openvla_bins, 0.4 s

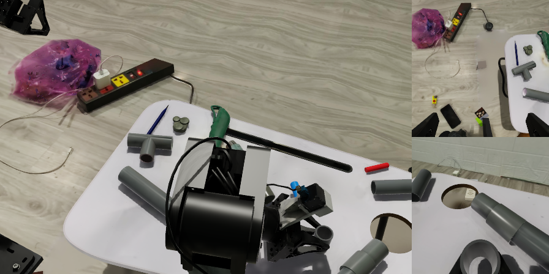R 198 176 871, 92 29 28, -3 74 -67, 29. L -313 -196 854, 25 25 94, 88 34 -32, 95. Camera 817, 0 -66 -75

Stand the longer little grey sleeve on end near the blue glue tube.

128 136 137 128 128 128 0 128 128 128 128 128 128 255
